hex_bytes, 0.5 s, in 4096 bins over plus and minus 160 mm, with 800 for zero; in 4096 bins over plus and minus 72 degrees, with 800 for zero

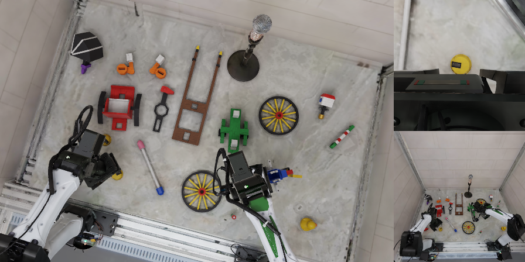R 213 1025 -14, 48 86 15, 26 3 -97, 32. L -283 1074 3, 19 97 -11, -81 10 -58, 60. Camera 1139, 0 99 13, 100 0 0

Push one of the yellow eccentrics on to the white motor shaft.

5F77142DA9FD6DC683C948648357B3813718B2655C
